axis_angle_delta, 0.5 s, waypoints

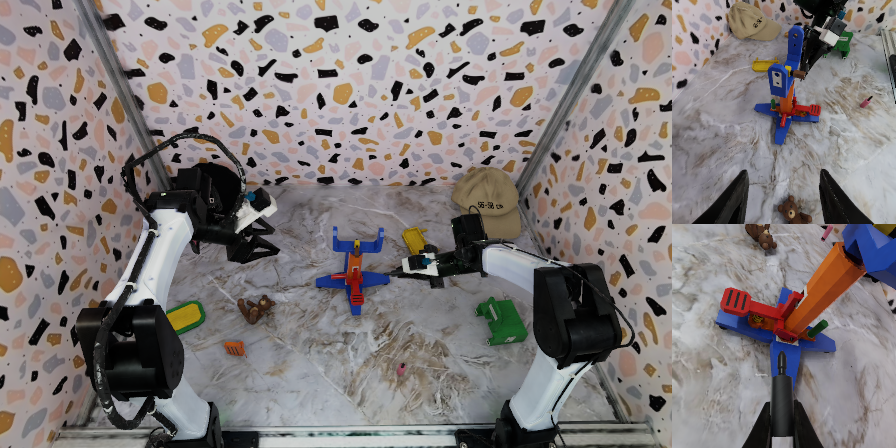R 364 -124 97, 15 83 -54, 91 10 40, 13. L 345 185 251, 21 -80 -55, -96 -27 3, 51. Camera -139 70 867, 65 -3 -76, -2 -100 3

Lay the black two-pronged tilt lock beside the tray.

right position: 2.4 -7.9 -3.6; rotation: 0.17 0.98 -0.14 18.4; gripper: 0.0
left position: 0.0 0.0 0.0; rotation: -0.21 0.80 0.56 0.2; gripper: 5.2
